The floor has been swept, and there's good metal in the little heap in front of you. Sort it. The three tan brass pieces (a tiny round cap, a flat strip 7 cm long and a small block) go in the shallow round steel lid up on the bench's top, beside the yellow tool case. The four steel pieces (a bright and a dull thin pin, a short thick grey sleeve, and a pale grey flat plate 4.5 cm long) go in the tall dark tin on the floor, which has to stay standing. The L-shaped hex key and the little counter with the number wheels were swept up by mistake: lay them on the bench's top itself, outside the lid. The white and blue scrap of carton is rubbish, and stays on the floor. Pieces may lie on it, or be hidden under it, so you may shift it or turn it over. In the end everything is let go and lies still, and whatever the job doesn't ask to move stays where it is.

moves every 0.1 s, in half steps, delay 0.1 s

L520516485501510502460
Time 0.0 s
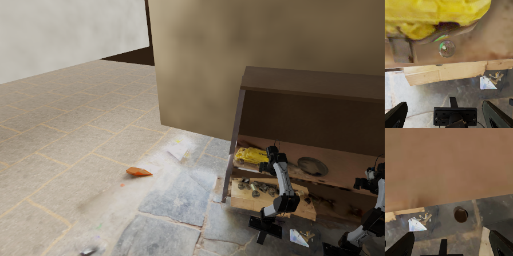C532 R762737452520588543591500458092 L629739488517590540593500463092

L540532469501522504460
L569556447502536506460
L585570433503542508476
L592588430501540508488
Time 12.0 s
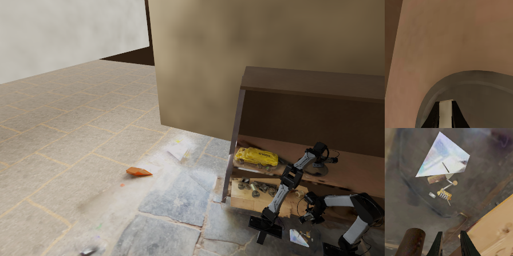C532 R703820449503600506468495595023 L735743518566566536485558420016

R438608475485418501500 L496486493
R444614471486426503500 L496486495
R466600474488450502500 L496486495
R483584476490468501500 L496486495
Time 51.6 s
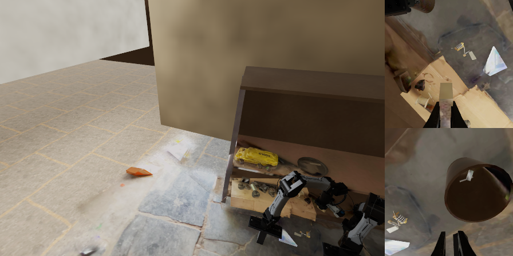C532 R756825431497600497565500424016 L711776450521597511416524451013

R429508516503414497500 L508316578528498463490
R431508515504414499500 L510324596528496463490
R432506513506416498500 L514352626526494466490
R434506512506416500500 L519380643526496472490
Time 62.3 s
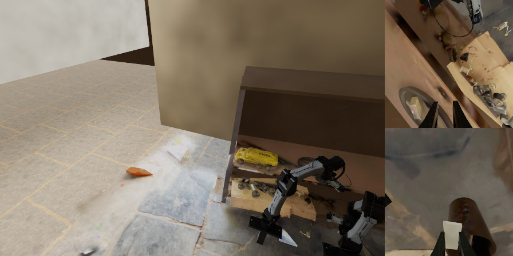C532 R756826434498600497569504572017 L715744468542587527422550462019

R579502477 L488672439493486541500
R547536482500496500490 L495680453495486540500
R514554485499496503490 L494696464493486542500
R502552487 L490706465494486544500
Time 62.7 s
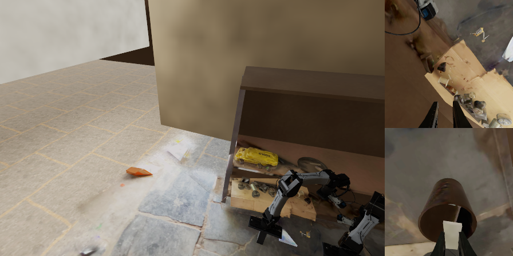C532 R769827432501600500569499572017 L714767458525594525416534457019

R492544484 L485704467495486542500
R483544476496500508490 L481700464496488539500
R481540475494502508490 L473698463498488539500
R481536477496502508490 L467698460498488537500
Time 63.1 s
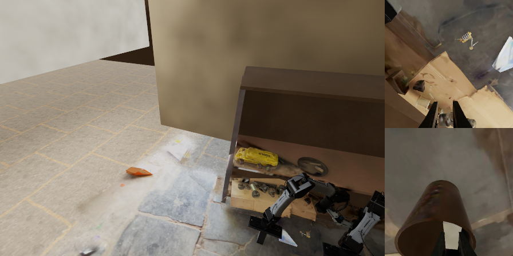C532 R771834433502600501568498573017 L715797454509597523415519451019

R480522479496502506490 L461696460500488536500
R482512479496502506490 L454696459499488534500
R483506481498502505490 L448688465500488532500
R483506482498502505490 L444680473500490530500
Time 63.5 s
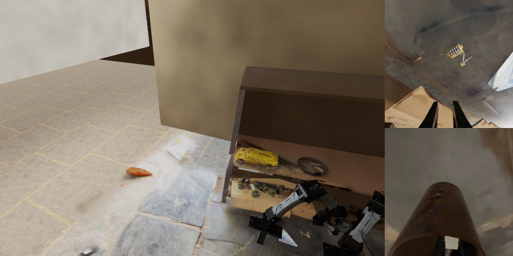C532 R771837433501600500568499573017 L715825450496597522416509446019

R485506482498502505490 L445648487500494523500
R483506482498502505490 L446622495500496519500
R485506482498502505490 L452578495501498516500
R485504482498502505490 L453552493501500516500
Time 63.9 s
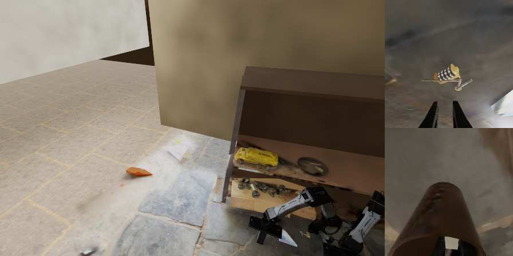C532 R771837433501600500568499573017 L712845449491597522417505444019

R485504482498502505490 L457536491501500515500
R485504482 L459534493501500515500
R485504482 L457534491501500515500
R485504482 L459534491501500515500
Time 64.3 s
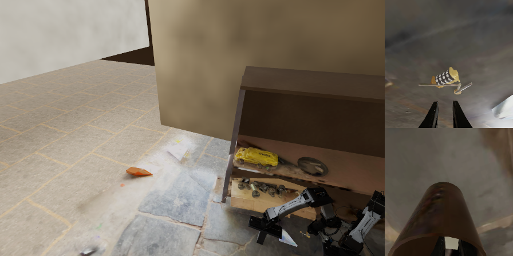C532 R771837433501600500568499573017 L712846449490597522417504444019

R485504482 L457534491501500515500
R485504482498502505490 L459532493501500515500
R487504486 L459532493501500515500
R491502492 L459532491501500515500
R494500494 L459532491501500515500
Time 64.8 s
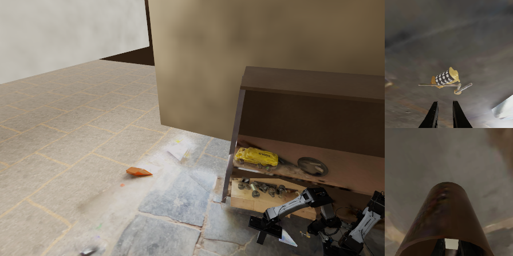C532 R770838431500600499569500573017 L712846449490597522417504444019

R494500494 L459532491501500515500
R494500494 L458532493501500515500
R494500494 L458532493501500515500
R494500494 L465528495500500513500
R494500494 L471524495499500511500
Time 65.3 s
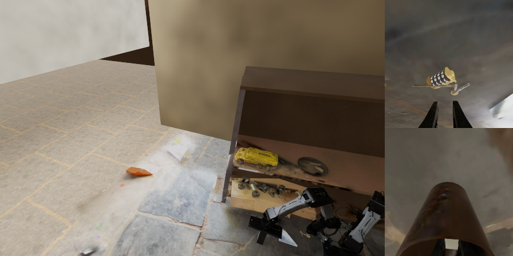C532 R770838431500600499569501573017 L710847449488597522418503443019

R496500495 L473522495499500511500
L473522495499500511500
L473522495501500510500
L475522494501500508500
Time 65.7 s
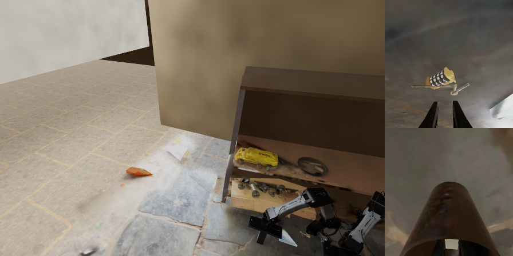C532 R769838431499600499569501573017 L710847449488597522418503443019

L475522494501500510500
L473522495499500511500
L473522495499500511500
L475522494499500509500
L475520494501500508500
R501498502500500500514 L473524495501502510500
R501498502500500500509 L471528495499500511500
R501498502502500499506 L469532496499500511500
L469534496499502509500
L469534496501502508500
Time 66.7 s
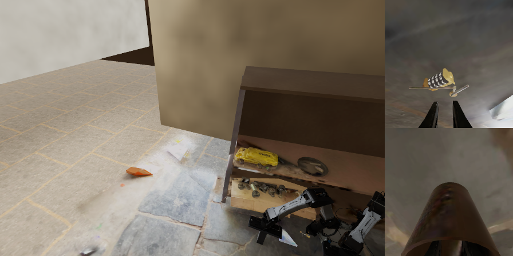C532 R769838431499600499569501572026 L710849449488597522418503443019

R503498503 L469532496499502511500
R503498503 L467534496499502511500
R503498501 L469532496499502511500
L469532496499502511500
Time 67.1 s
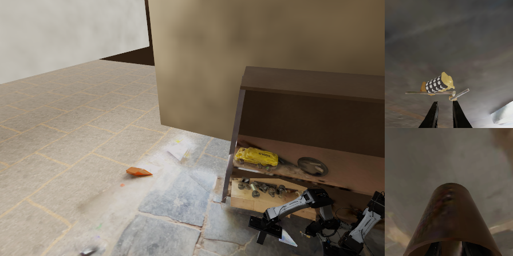C532 R769838430498600499569502573026 L709850449488597522418503443019

L470532498499502511500
L470532498499502511500
R503498501 L470530498499502511500
R503498503 L470528498501502510500
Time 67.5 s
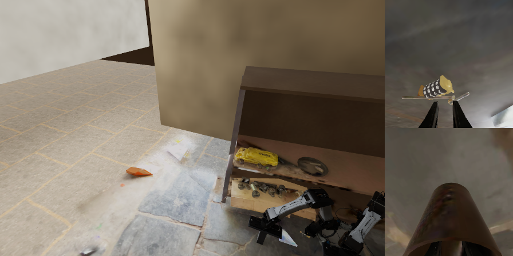C532 R769838430498600499569502573026 L709852449488597522418503443019

L472524497501502508500
L472522497499502511500
R503498503 L470522498499502511500
L472522497499502511500
